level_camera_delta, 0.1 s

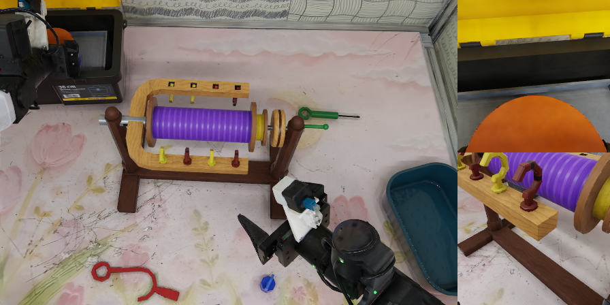R 89 663 229, -64 30 70, 74 0 68, 88. L -318 705 561, 1 55 83, 100 0 -2, 78. Camera 843, 4 90 43, 100 -4 0

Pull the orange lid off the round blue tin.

R465528498502470501500 L500452495501500500459
